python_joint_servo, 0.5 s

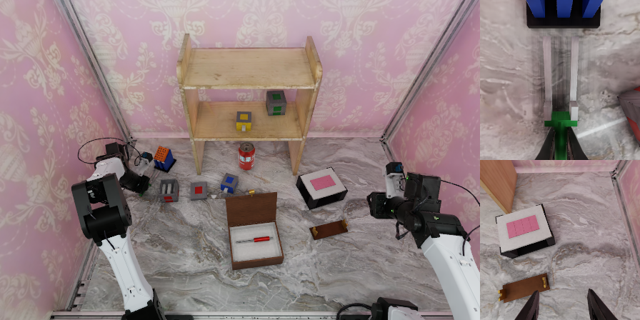R joints -7 58 50 -38 -5 -5, 298 -328 200, 71 0 -71, -1 -100 -1, 49. L joints 22 128 95 -43 13 42, 462 442 19, 31 -13 -94, -38 -92 0, 12. Camera -119 70 883, 64 1 -77, 0 -100 -1
right.servo_j([-0.117, 1.004, 0.873, -0.656, -0.091, -0.081])
right.gripper.move(0.049)
left.servo_j([0.375, 2.235, 1.662, -0.746, 0.235, 0.731])
left.gripper.move(0.012)

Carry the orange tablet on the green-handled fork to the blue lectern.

right.gripper.move(0.050)
left.servo_j([0.380, 2.189, 1.636, -0.759, 0.236, 0.737])
left.gripper.move(0.000)
